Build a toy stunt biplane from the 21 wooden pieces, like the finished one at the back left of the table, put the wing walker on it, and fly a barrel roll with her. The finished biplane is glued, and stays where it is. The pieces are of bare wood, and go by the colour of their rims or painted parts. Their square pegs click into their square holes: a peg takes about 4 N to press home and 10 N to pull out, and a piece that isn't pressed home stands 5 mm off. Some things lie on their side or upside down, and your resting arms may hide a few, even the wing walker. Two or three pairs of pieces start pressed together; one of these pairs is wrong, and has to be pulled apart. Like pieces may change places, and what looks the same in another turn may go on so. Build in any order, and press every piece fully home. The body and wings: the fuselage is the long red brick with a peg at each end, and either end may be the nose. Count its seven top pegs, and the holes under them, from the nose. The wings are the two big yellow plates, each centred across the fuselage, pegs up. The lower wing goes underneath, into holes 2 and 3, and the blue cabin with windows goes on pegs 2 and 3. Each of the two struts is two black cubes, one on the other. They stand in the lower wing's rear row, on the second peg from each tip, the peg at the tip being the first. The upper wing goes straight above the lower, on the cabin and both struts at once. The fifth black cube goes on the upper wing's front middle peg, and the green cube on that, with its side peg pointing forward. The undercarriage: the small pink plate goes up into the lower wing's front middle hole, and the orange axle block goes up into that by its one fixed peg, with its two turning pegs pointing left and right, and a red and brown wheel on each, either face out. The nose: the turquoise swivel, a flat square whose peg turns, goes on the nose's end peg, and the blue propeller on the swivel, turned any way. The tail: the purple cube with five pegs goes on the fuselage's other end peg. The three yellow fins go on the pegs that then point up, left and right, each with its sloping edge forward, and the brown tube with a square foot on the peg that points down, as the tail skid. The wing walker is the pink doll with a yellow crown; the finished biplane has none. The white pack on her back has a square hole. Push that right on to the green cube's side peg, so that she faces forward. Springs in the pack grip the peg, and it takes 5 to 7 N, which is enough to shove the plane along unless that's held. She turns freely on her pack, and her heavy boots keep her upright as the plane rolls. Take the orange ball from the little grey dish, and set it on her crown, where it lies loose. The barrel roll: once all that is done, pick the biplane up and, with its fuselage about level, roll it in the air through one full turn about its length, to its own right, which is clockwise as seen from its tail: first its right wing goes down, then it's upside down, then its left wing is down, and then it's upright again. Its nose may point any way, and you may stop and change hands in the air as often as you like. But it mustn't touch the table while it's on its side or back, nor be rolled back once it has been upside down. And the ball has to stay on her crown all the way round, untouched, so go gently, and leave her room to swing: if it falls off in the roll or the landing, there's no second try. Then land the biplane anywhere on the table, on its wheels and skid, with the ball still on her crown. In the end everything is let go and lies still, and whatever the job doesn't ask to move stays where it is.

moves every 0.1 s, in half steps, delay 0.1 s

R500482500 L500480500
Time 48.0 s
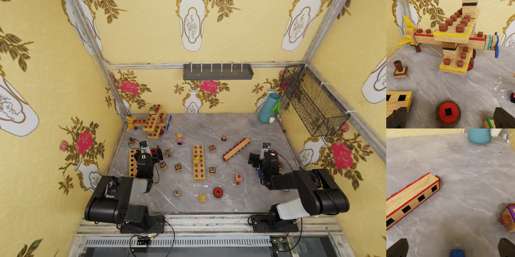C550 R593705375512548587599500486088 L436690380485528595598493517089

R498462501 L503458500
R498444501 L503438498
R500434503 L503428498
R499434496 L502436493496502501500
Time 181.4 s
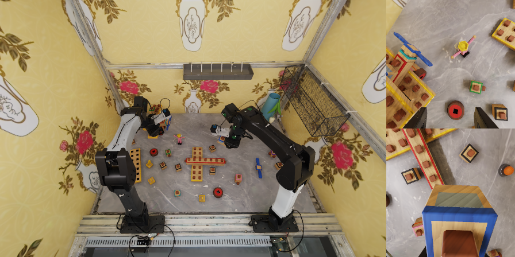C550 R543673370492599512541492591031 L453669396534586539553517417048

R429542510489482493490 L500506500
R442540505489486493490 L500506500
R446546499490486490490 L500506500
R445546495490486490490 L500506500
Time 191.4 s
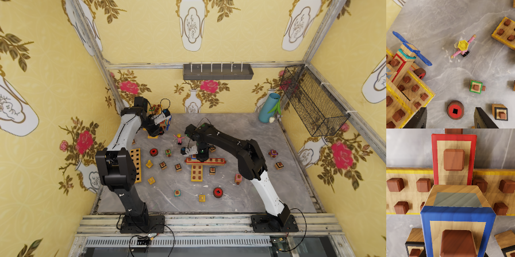C550 R510705369502600500502500600031 L453670396534586539553516417048

hold
R498496501
R500496500
R498496501
R498496501
R500496500
R500496500
R500496500
R500496500
R500496500
R511524494495500494490
R521550488490500487490
R529570482488500484490
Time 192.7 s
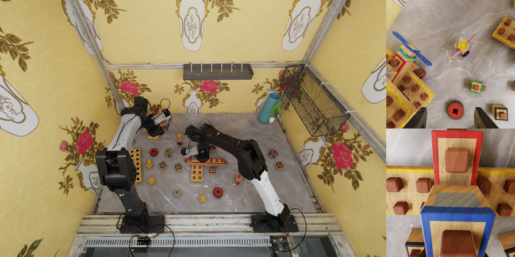C550 R511706369503600500502500600031 L453670396534586539553516417048

R540590473481500476490
R554604462475500469490
R551596462476500470490
R550590463478500472490
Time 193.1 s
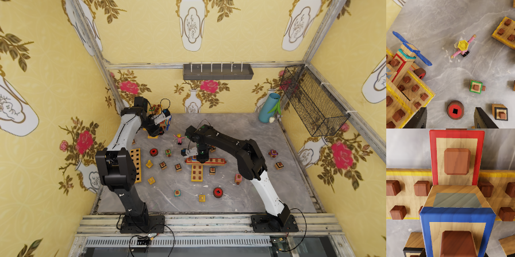C550 R510708369503600500502500600031 L453670396534586539553516417048

R527550479488500484490
R505512496496500498490
R500500500498500501490
R495490504501500504490
R497492502
R498496501
R498494501
R498496501
R498496501
R498496501
R498496501
R498496501
R498496501
R498496501
R498496501
R497496502
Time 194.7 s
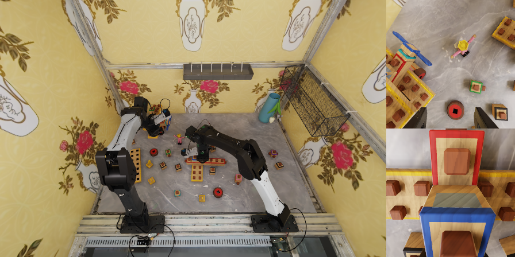C550 R511708369502600500503500600031 L453670396534586539553516417048

R497496502
R497496502
R497496502
R498496501500500500517
R500498500500500500517
R500498500500500500516
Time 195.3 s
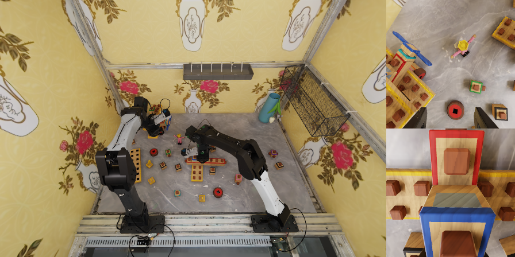C550 R511708369502600500503500600039 L453670396534586539553516417048

hold
R498480501
R497462502
R501438504501502502500
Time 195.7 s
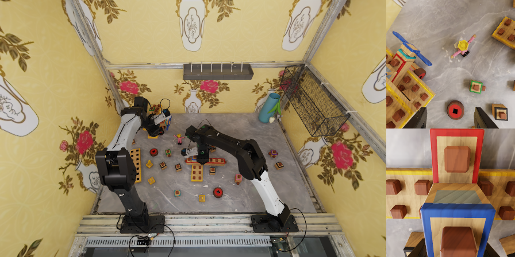C550 R510706369502600500503500600047 L453670396534586539553516417048

R508428504501504502500
R537430501501510502500 L503522485492500503516
R558430503502516503500 L508542468483498508516
R569434507504518505500 L508558458479496512509
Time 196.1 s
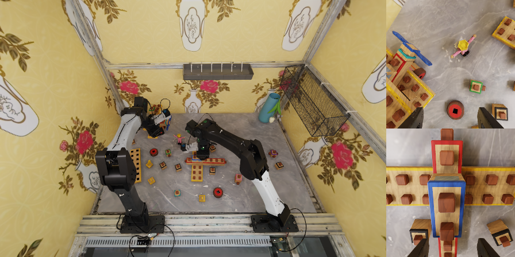C550 R511696370499600503504497600047 L453671396533586538553516417059

R568444505504518505500 L508568445474496515500
R562458504504518505500 L504568438474494518500
R550472502502516503500 L500558442475494517500
R540480502502514503500 L494554438476494519500
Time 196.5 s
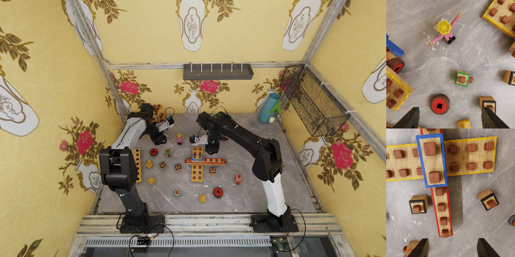C550 R522685372496600507513494599047 L455682388527593525552508415064

R531484501504512505500 L492550435479494522500
R526490500501510504500 L490546436481494520500
R514496504501508504500 L491544433480496523500
R502500509502506503500 L486540434481496525500
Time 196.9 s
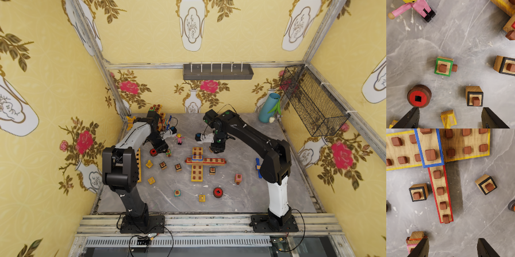C550 R529681371495599509519493598047 L455692379517598513553502415064

R497506505 L486538434482496522500
R495506504 L484534438483496521500
R495506504 L483528447486496518500
R495506504 L484522454490496516500
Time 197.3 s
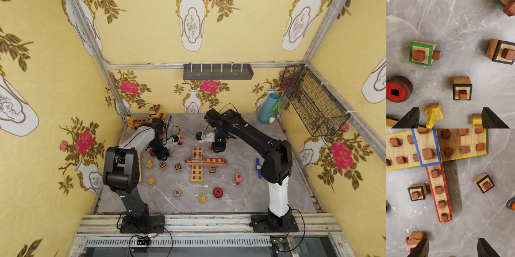C550 R529681371494599509520492598047 L454699370507600504553499415064

R497506505 L486516460491498515500
R498506504 L489508470494498512500
R498506501 L492508481497498510500
R498506501 L493510485
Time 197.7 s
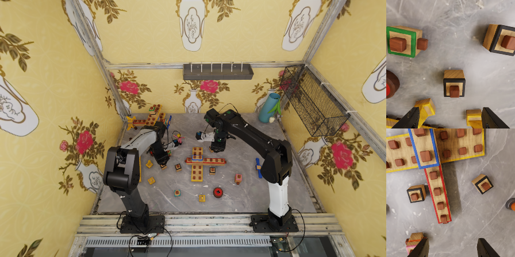C550 R528681372494599510521492597047 L453702366501600500553499415064

R500504500 L494514487
L495514491
L498516494
L499514496
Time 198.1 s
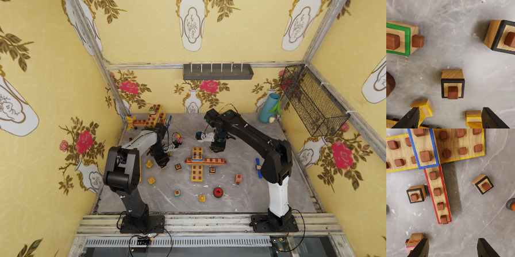C550 R528681372494599510521492597047 L452704366500600500554499416064

L498512494
L498508491
L498508491
L499508488
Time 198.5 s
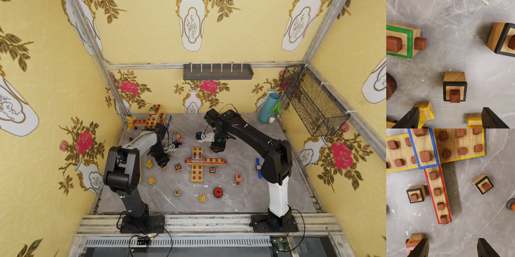C550 R528681372494599510521492597047 L452705367501600501554501416064

L499506488
L497506490
L498502494
L499500496
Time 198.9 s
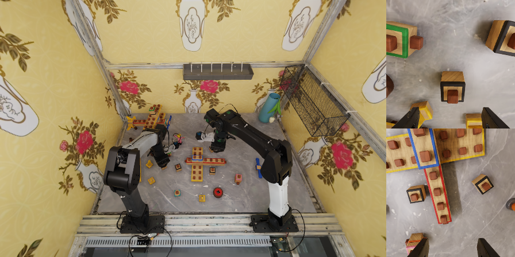C550 R528681372494599510521492597047 L452706366500600500554500416064

L498500497
hold
L499514496
L499526493499502498500
L499538496
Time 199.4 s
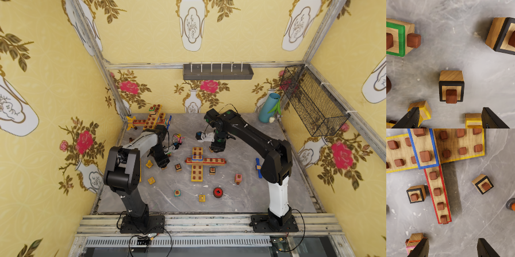C550 R528681372494599510521492597047 L452707364499600499554499416064

L500542503
L501532512
L503532513
L503530513
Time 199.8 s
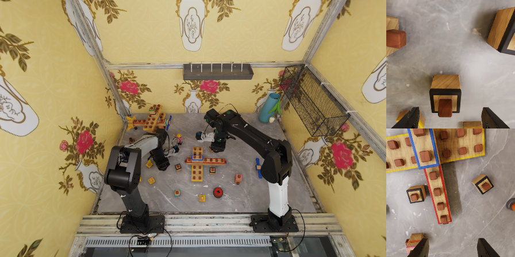C550 R528681372494599509521492597047 L452712363499600498554499416064

L502532509
L501528507
L501524507
L502522509
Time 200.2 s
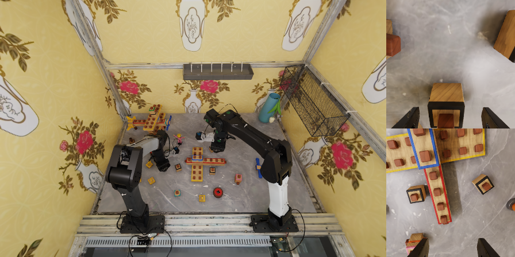C550 R528681372494599509521492597047 L452715363499600499554500416064

L502518506
L502510509
L501502512503502498500
L503500510500500497486
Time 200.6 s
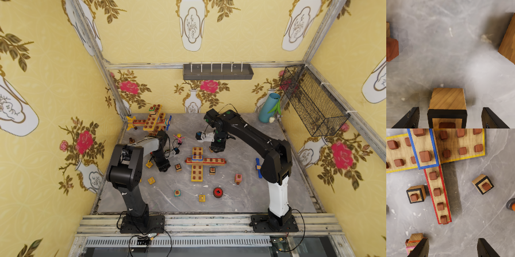C550 R528681372494599509521492597047 L452717364499600499554500416064

L502500509500502497486
L502500509500502497460
L502502509500502497460
L503502508500502497466
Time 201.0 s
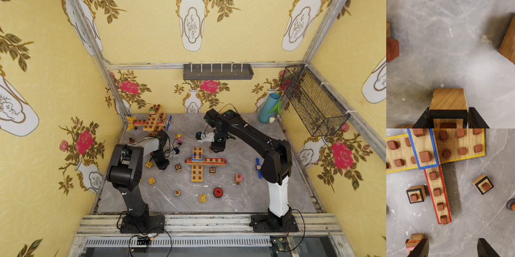C550 R528681372494599509521492597047 L452717364499600500554500416033

L503502508500502497471
L503502508500502497471
L505502506500502497471
L505502506
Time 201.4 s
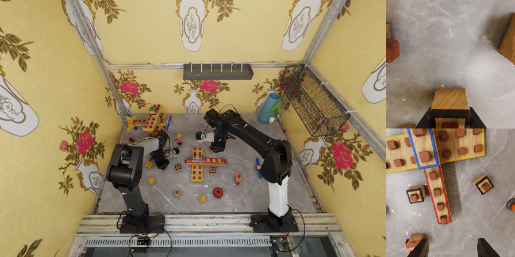C550 R528681372494599509521492597047 L452717364499600499553500415031

L504502505
L504502505
L504502505
L504502505
L502502503
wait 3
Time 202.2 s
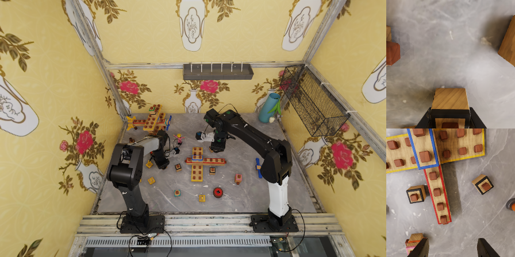C550 R528681372494599509521492597047 L452717364500600499553499415031

hold
R511496514500504503500 L501482502
R521494527501510504500 L500462503
R538492544501518507500 L499436506
R549494553501522507500 L494412499
R550494550499522508500 L494398489499500506490
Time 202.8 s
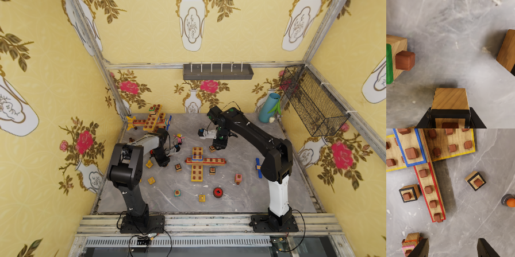C550 R533680378492599511528491595047 L454712368503600501553499415031

R546496542499520508500 L495386481499502506490
R539496533498518507500 L496384475498502507490
R535496528498516507500 L517396474497510505490
R535496528499516508500 L540412471495518507490
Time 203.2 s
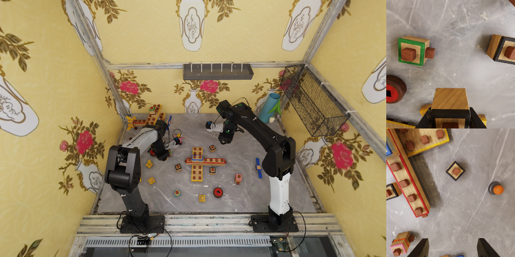C550 R540679384491599512537492592047 L455700370503600503552501415031

R534498527499516508500 L554426465493522508490
R531498524498516507500 L561440464493524508490
R525496521501514507500 L562452466493524508490
R521498517499512506500 L562466466492522509490
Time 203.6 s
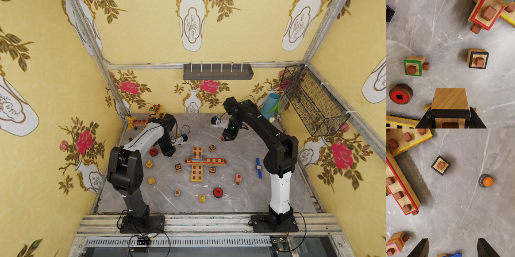C550 R547678389489598513546493589047 L468689369504600504539502408031

R518498514499510506500 L564474465493524511490
R517498515499508506500 L566476464495524509490
R516498513499508506500 L563476463496522511490
R511502507498506504500 L561478462497522510490
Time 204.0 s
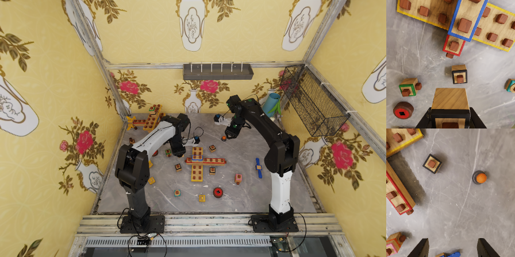C550 R550678391488598514549494587047 L482687366504600501523500403031

R506504501 L562482459497522510490
L557486460497520510490
R499504498 L558492457499520508490
R499504498 L556498455500520510490
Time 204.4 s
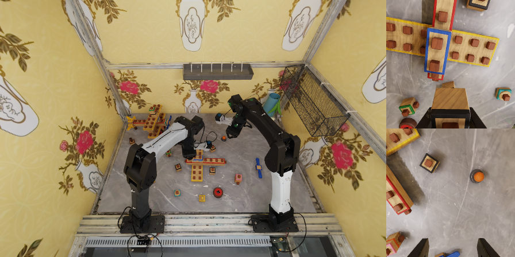C550 R551678392488598514550494586047 L494686362504600500511500401031

L554502455500520510490
L541524462502516509490
L526544472502512509490
L513558477502506509490
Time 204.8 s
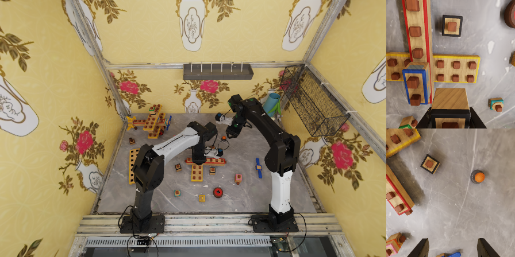C550 R550678391487598514551495586047 L506690355503600499497499400031

R502504499 L499562486502502509490
R502504499 L494556492503500508490
L489544499507498505490
L491532502507498505490
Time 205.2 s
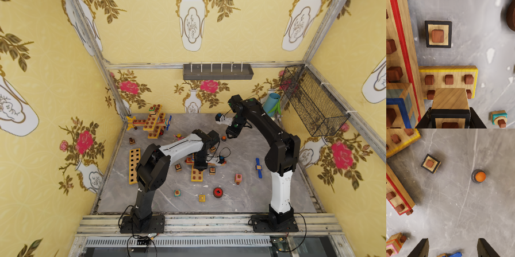C550 R550678391487598513551495586047 L507700352501600497495497400031

L490524500507498505490
L490518500507498505490
L487516500505498506490
L486514498505498506490
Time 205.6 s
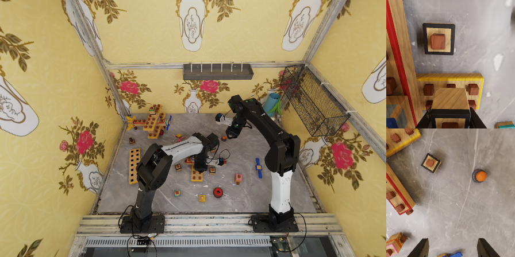C550 R550678391487598513551495586047 L508705353502600498495498400031

L486514498505498506490
L485516497503498508490
L485514497503498508490
L485508497503498508490
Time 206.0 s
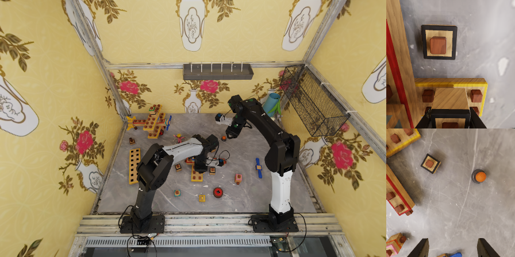C550 R550678391487598513551495586047 L508708353503600499495499400031

L483504495502498509490
L483500495502498509490
L483498495502498509490
L483496495502498509490
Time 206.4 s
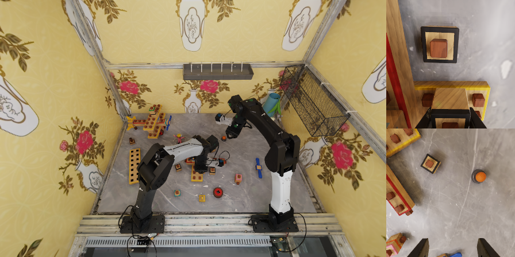C550 R550678391487598513551495586047 L508709353503600499495499400031

L483496495502498509490
L483496495502498509490
L485496494501498507490
L488496494
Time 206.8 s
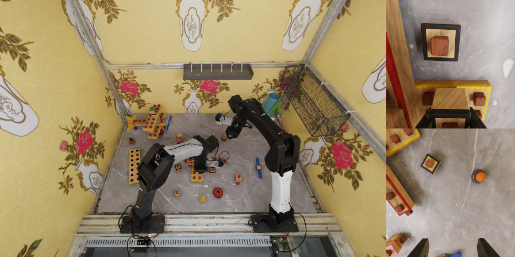C550 R550678391487598513551495586047 L507709353501600500495500400031

L491496495
L496494498
L500494500
L503492500
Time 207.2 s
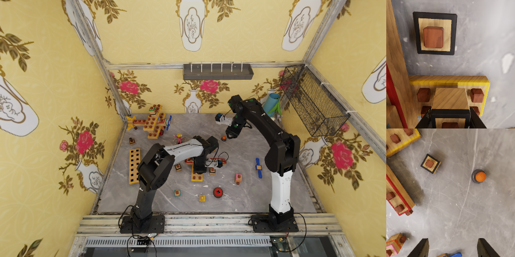C550 R550678391487598513551495586047 L506710352498600499496499400031

L504492502
L504492502
L504492502
L504492502
L504494502
L504494502
L501496502
hold
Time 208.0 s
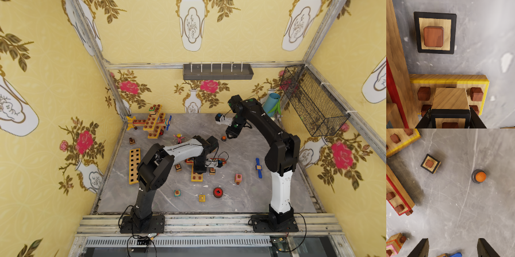C550 R550678391487598513551495586047 L506709352499600500496500400031

hold
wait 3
L497500502500502497490
L494500502
L494502502
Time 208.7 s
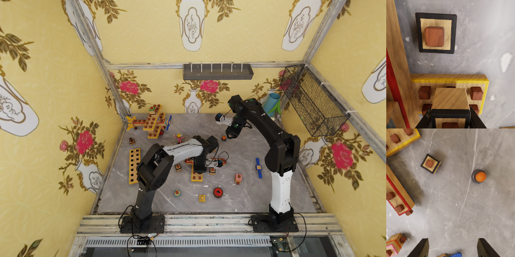C550 R550678391487598513551495586047 L506709352499600500496500400031

L497504500
L498508501
L498510501
L498508501
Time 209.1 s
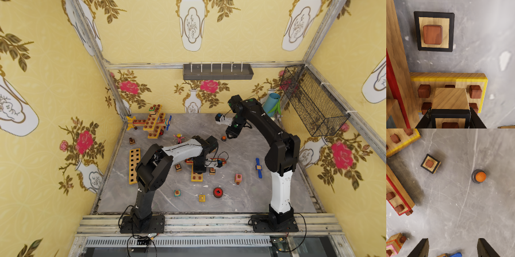C550 R550678391487598513551495586047 L506708352500600500495500400031

L498508501
L498506501
L498506501
L498506501
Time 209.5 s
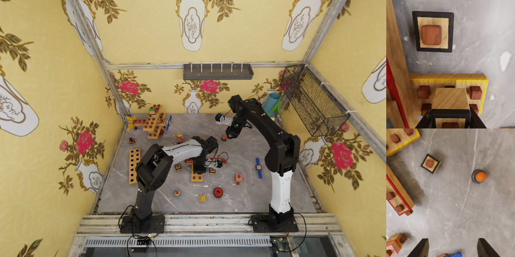C550 R550678391487598513551495586047 L505709352500600500495500400031

L500504503
L500504503
hold
L500504500
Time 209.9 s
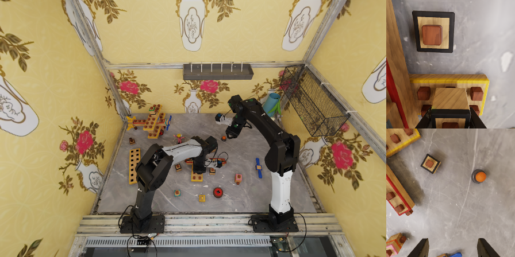C550 R550678391487598513551495586047 L505709352500600500495500400031

L499506498
L499506498
L497508500
L498508501
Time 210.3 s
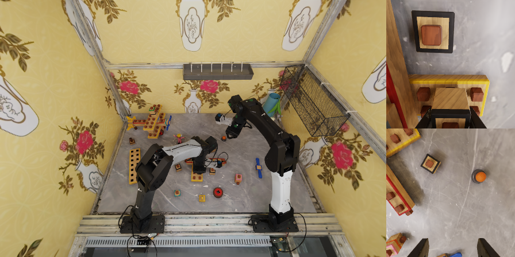C550 R550678391487598513551495586047 L505710352501600500495500400031

L500508500
L500508500
L500506500
L499506498
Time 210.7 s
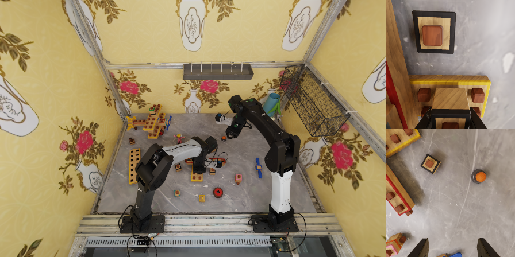C550 R550678391487598513551495586047 L505710353501600500495501400031

L499506498
L499506498
L499506498
L499506498
L499506498
L499506498
L499506498
L499506498
L499506498
L499504498
L497504500
L494504499
L494504499
L494504499
L494504499
L494504499
L494504499
L494504499
L494504499
L494504499
